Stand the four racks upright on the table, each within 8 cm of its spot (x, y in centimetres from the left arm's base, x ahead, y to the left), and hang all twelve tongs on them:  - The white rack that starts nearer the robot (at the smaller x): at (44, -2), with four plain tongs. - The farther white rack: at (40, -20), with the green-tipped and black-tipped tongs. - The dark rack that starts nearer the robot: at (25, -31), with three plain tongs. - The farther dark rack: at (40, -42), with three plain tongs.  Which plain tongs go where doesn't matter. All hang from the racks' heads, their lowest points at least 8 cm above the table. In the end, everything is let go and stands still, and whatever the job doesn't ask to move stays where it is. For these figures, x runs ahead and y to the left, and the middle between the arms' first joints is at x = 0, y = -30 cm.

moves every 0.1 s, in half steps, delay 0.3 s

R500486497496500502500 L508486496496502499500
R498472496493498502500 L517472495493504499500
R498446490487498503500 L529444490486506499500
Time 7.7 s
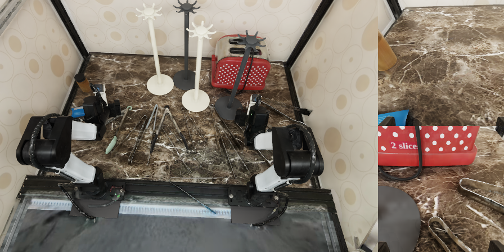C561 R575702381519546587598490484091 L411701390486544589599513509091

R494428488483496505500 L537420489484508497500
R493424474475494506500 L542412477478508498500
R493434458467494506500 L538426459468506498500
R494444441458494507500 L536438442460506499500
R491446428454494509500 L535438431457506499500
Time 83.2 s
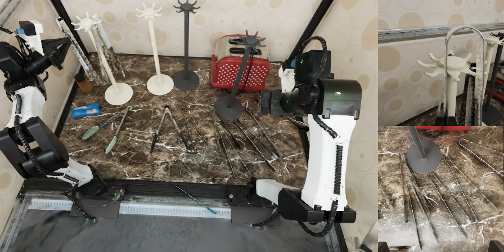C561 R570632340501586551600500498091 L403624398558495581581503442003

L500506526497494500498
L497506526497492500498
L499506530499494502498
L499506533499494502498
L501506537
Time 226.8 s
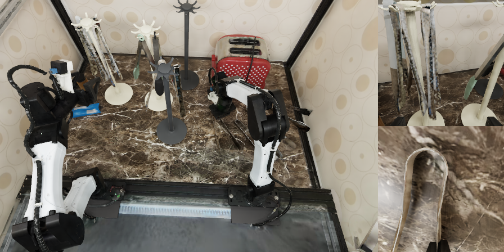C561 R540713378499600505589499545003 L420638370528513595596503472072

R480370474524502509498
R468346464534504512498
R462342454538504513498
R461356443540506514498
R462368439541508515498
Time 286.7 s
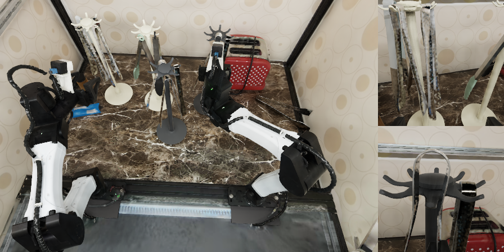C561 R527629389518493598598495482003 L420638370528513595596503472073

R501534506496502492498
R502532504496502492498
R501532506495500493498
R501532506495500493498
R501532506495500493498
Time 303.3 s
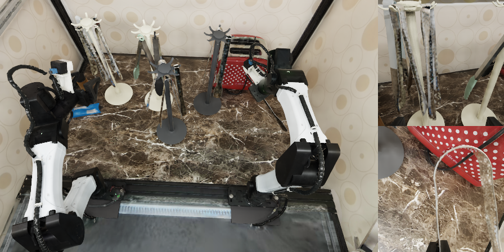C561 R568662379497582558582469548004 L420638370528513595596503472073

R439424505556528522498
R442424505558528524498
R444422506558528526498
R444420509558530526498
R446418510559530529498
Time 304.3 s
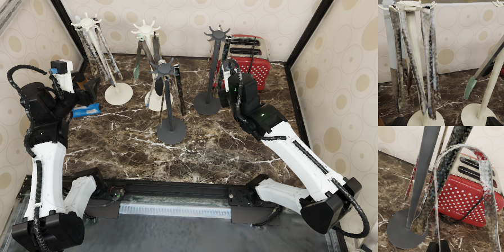C561 R537640369497537593594471515004 L420638370528513595596503472073

R462444534542530534498
R476452532536526532498
R480456525531520528498
R486460517527514524498
R487464516524512522498
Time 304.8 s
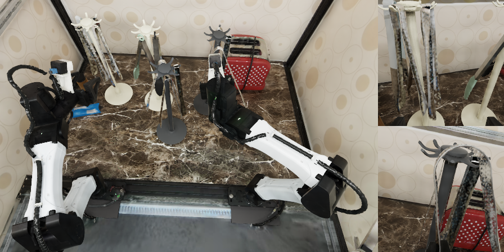C561 R524630373504512599598482498004 L420638370528513595596503472073

R489468517521510519498
R488474518517510517498
R485476519516508515498
R485472519517508517498
R485470519517506517498
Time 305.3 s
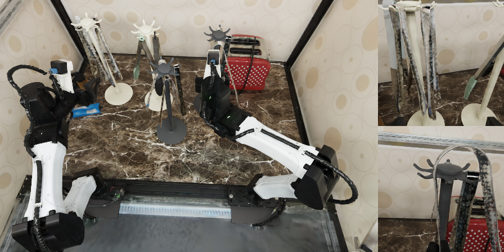C561 R523627376511503599599491490004 L420638370528513595596503472073

R489474514517506514498
R492476509514504511498
R495480506512504510498
R493482505510502510498
R493486505508502509498
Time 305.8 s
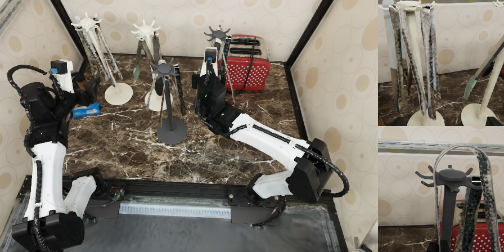C561 R521626379514499599599495486004 L420638370528513595596503472073

R493488505507502508498
R495488503507502508498
R496488502507500508498
R497488500506500505498
R497492500
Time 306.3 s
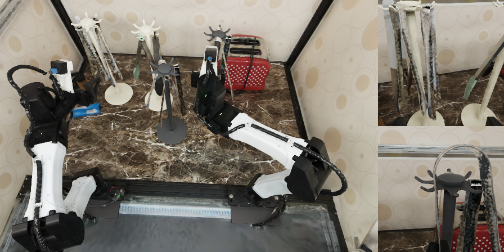C561 R520625380515497599599497485003 L420638370528513595596503472073

hold
hold
hold
hold
R499512504
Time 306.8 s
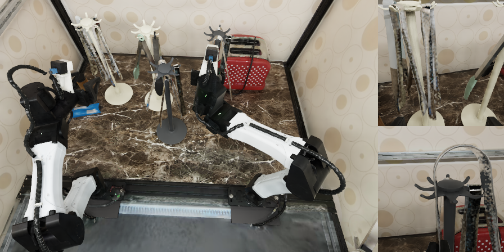C561 R520623380516494599599501484003 L420638370528513595596503472073

R500522510
R502532514
R505540517
R505546517
R506548518
R505538517
R503528518
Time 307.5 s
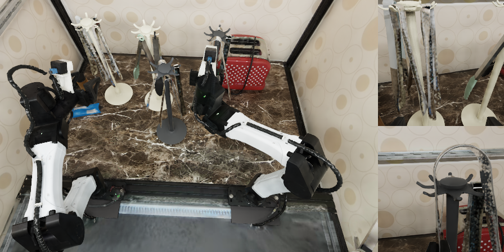C561 R520625381516493598599502484003 L420638370528513595596503472073

R505520519
R505518522
R506516525
R504512527
R505510529
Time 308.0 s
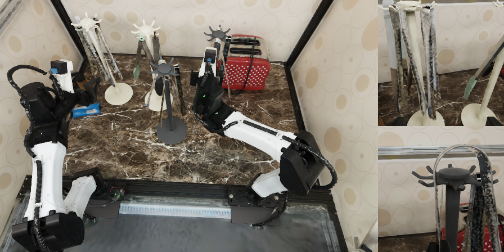C561 R520629384517494598599501483003 L420638370528513595596503472073

R505508529
R502506522
R499508517502496507498
R497506513503496513498
R494502511503496518498
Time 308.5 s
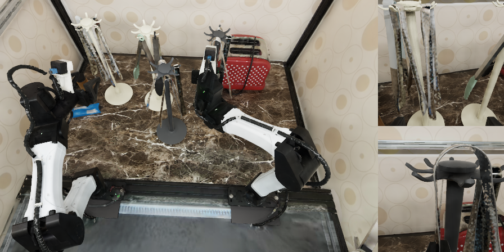C561 R521632389517495598599498483003 L420638370528513595596503472073

R491500508505498522498
R493502505504498521498
R495510503503498518498
R500510503503500513498
R502510501501500508498
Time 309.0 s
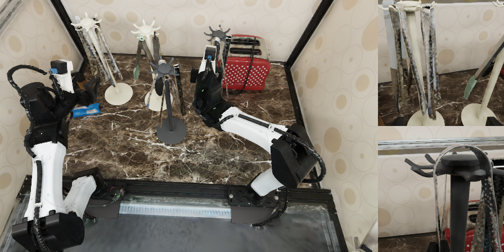C561 R520633391516495599599504484003 L420638370528513595596503472073

R502510501
R503510500
R503510500
R503510500
R503510500
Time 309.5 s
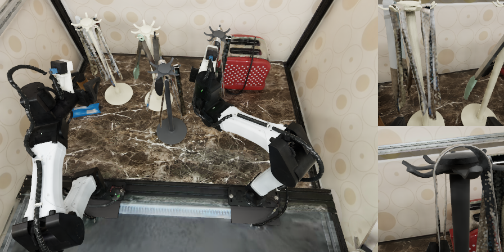C561 R520634391516494599598510485003 L420638370528513595596503472073

R503510500
R503510500
R503510500
R502506501
hold
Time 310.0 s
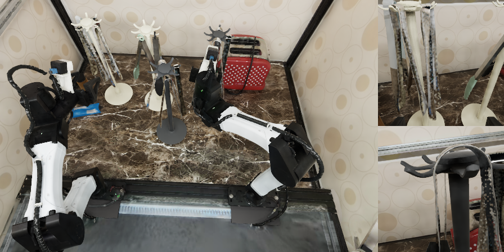C561 R520634391516495599598511485003 L420638370528513595596503472073

hold
hold
R500500500500500500514
R500500500500500500513
R500500500500500500509
hold
